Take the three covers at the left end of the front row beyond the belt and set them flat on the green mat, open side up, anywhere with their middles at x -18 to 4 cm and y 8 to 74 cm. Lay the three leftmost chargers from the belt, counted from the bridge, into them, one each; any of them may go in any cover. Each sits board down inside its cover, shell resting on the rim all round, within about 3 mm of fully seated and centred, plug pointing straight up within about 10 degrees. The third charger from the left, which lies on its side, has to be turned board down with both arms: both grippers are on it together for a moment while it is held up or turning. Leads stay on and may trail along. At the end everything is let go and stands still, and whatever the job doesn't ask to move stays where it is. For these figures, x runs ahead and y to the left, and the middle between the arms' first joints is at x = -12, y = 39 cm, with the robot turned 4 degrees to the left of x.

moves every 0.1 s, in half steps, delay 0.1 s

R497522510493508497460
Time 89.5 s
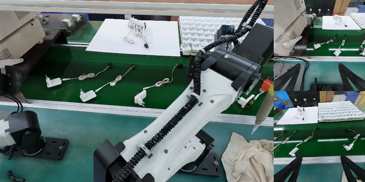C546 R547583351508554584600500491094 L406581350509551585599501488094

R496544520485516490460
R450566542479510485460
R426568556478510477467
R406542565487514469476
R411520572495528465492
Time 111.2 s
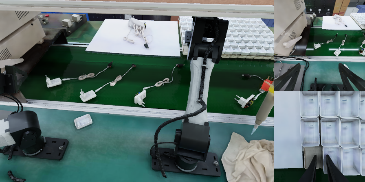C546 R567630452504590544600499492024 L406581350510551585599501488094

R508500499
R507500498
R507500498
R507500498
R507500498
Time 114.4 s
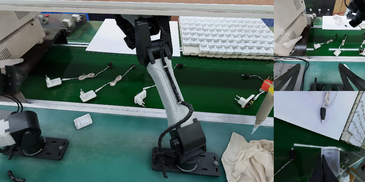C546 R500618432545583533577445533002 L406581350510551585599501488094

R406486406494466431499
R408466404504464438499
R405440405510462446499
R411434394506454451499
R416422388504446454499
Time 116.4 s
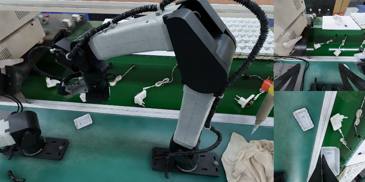C546 R465614347489596524481474595002 L406581350510551585599501488094

R500520428458460538499
R496520425459458541499
R495520427459458544499
R499540432461464538499
R503560436462470534499
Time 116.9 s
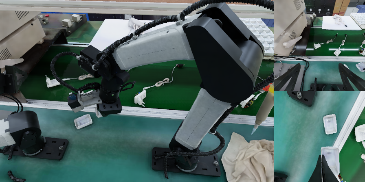C546 R468622334469595494465494593002 L406581350510551585599501488094

R497562456476478527499
R486558479487486523499
R483542496494492513499
R487532503499496507499
R492512504
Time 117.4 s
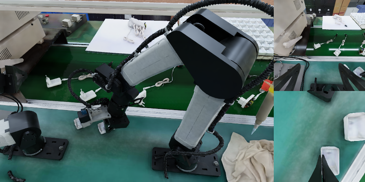C546 R470634328461590480456501590002 L406581350510551585599501488094

R497504500
R503504497
R505504494
R505504494
R505504494
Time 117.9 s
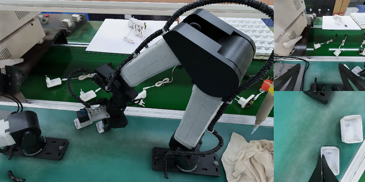C546 R468634329459589482456498590002 L406581350510551585599501488094

R505504494
R505504494
R505504494
R505504494
R505504494
R505502494
R505502494
R507502495
R507502495
R505502497
R505502497
R507502495496502499523
R507502495496502499523
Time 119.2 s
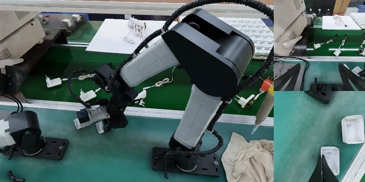C546 R468634328459589481455498589005 L406581350510551585599501488094

R505502497496502499516
R505502497
R505502497
R505502497
R513470497498504493500
R521440496500504487500
R515412523512516479500
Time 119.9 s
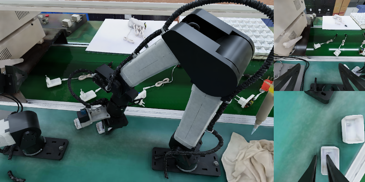C546 R469634328460589480455500589024 L406581350510551585599501488094

R505396551529526474500
R510422564536532462500
R521456563536536452500
R531472564537540448500
R531478569540542448500
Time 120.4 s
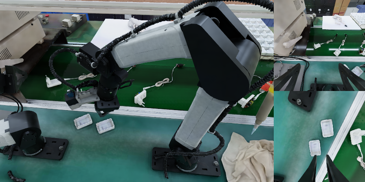C546 R465619337469595499466490593024 L406581350510551585599501488094

R529470572545542451500
R525462574548540454500
R526458575549540455500
R528456574551540456500
R529454575554540456500
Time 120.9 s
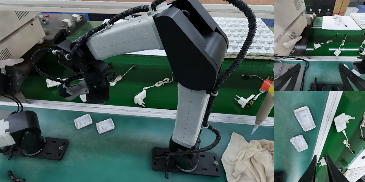C546 R464616349496597524481476595024 L406581350510551585599501488094

R529452578554538456500
R528448582557540456500
R529446585559540455500
R530446599563544454500
R533446612566548453500
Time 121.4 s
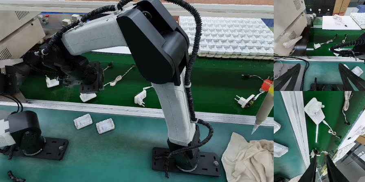C546 R463613364523586546495454589024 L406581350510551585599501488094

R527458638567554462500
R525466659566558469500
R544480675560562487500
R560490677552562499500
R590500658538560513500
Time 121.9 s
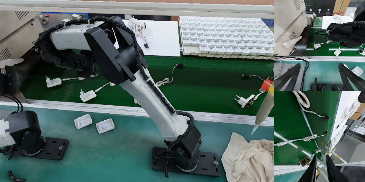C546 R461615394550567555519430569024 L406581350510551585599501488094

R599508648530558527500
R624506626519550528500
R627506616512542533500
R634482608514538540500
R629454610522534546500
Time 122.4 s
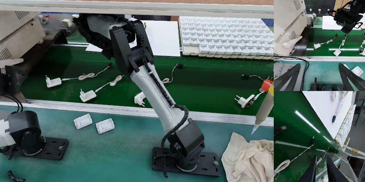C546 R485618423555572542556431546024 L406581350510551585599501488094

R632450607526530550500
R636454603528526548500
R639460592528522548500
R643450588531520548500
R646442577533518548500
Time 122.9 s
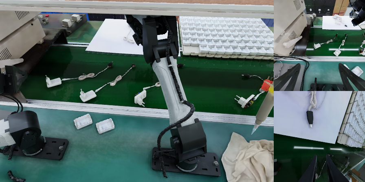C546 R517620442541585534583450524024 L406581350510551585599501488094

R648434569535516549500
R651452558533514548500
R652472551531514548500
R655474538533512545500
R658476531534512543500
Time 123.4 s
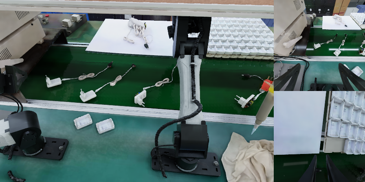C546 R552619450519590538598478503024 L406581350510551585599501488094

R635498517528510536500
R615508511523508529500
R555528511512502517500
R510542513504496511500
R478524521503494503500
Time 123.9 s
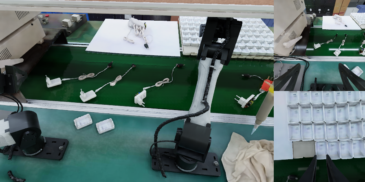C546 R581620448506589546599500489024 L406581350510551585599501488094

R474506523504494495500
R481500520505496494500
R488502518505498494500
R496500515502500494500
R500488516505500494500
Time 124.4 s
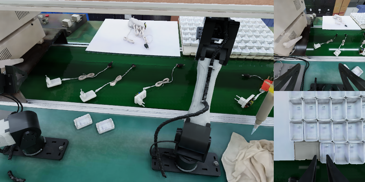C546 R578624449502589545600502491024 L406581350510551585599501488094

R500484516506500492500
R498494509502500494500
R498498509
R498496509502500494500
R498496509502500494500
R498496509502500494500
R498496509502500494500
R498496509502500494500
R498496509
R499496507
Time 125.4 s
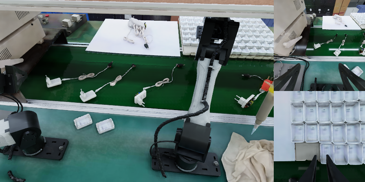C546 R577622450503588547600501492024 L406581350510551585599501488094

R503496505
R506496502
R507496501
R507496501
R512510502499504494500
R514524501498504493500
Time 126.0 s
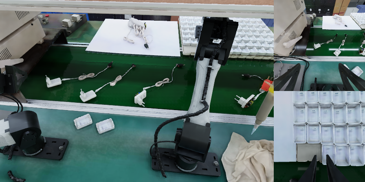C546 R577622451503588548600501492024 L406581350510551585599501488094

R514534501497506495500
R513536500498508496500
R506532502498504499500
R499532502499500502500
R499508507
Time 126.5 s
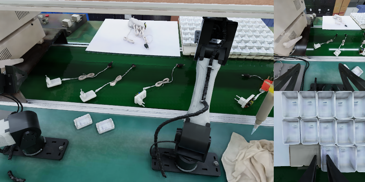C546 R578629450504589545600499492024 L406581350510551585599501488094

R499506507
R499504504
hold
hold
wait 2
R500502503500500500476
